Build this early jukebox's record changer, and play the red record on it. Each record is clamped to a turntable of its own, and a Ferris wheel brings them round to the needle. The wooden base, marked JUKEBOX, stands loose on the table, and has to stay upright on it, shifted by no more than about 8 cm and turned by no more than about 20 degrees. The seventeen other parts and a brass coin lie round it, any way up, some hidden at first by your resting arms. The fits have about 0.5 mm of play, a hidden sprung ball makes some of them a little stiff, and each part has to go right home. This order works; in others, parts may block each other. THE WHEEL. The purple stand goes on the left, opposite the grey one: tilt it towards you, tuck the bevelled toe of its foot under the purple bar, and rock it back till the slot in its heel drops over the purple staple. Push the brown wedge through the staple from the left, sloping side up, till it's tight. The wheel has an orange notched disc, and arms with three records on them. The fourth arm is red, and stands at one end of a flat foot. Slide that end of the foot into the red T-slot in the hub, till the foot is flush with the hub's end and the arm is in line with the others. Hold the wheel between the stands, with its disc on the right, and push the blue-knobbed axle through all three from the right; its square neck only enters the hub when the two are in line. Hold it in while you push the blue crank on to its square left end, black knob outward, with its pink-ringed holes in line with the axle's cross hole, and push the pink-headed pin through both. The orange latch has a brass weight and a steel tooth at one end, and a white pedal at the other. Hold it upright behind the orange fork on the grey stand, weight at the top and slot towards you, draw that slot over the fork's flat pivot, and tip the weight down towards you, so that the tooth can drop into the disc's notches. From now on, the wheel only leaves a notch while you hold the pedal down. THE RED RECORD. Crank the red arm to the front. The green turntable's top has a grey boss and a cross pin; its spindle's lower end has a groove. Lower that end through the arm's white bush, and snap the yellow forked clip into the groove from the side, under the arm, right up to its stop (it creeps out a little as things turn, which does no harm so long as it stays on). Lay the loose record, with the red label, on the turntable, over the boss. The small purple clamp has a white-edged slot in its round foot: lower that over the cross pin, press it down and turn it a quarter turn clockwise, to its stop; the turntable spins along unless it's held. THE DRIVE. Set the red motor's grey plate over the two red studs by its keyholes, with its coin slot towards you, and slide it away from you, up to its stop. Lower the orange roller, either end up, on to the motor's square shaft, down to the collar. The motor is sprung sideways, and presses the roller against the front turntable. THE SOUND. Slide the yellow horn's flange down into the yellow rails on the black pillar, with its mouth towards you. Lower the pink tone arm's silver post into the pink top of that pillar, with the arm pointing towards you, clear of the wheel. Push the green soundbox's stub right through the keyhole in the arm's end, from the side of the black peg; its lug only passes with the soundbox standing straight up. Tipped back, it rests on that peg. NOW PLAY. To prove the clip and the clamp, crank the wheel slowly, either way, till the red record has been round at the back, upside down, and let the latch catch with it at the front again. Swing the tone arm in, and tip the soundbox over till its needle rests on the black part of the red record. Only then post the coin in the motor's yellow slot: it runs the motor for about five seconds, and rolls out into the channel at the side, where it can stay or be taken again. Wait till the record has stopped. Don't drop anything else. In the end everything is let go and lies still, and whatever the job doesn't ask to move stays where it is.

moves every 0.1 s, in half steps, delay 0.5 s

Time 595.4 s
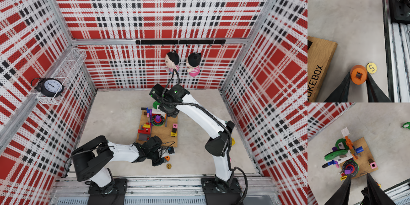C551 R524660360513589544584514447036 L519715313566575506509499400036

R514482486 L518456507506502487490
R510480490 L518460507506502487490
R509480492 L518462507506502487490
R509482492 L519460508506502487490
